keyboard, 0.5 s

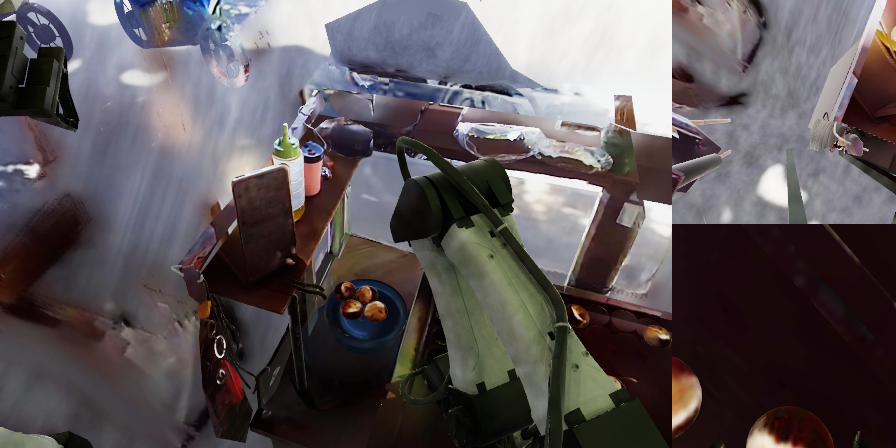R 211 787 296, 30 94 17, 44 3 -90, 57. L -295 238 388, -2 88 47, 100 1 2, 92. Camera 542, -2 70 72, 100 3 0

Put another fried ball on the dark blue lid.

-
